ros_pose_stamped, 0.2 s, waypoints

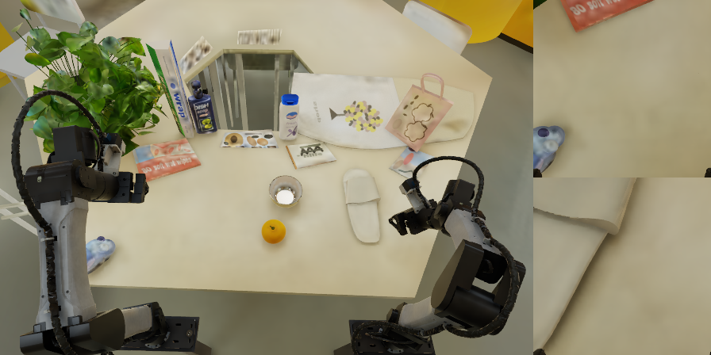R 325 -391 73, 47 22 -85, 41 -91 -1, 92. L 270 352 308, 46 0 -89, -1 -100 0, 93. Camera -100 10 945, 54 2 -84, 2 -100 -1
right_pose: {position: {x: 0.3246, y: -0.3913, z: 0.0732}, orientation: {x: -0.942, y: -0.200, z: -0.264, w: 0.064}}
right_gripper: {position: 0.0919}
left_pose: {position: {x: 0.2701, y: 0.3517, z: 0.3081}, orientation: {x: -0.971, y: 0.003, z: -0.239, w: 0.002}}
left_gripper: {position: 0.0932}

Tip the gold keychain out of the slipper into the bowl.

right_pose: {position: {x: 0.3042, y: -0.3682, z: 0.0753}, orientation: {x: -0.957, y: -0.129, z: -0.259, w: 0.012}}
right_gripper: {position: 0.0930}
left_pose: {position: {x: 0.2701, y: 0.3516, z: 0.3082}, orientation: {x: -0.971, y: 0.003, z: -0.239, w: 0.001}}
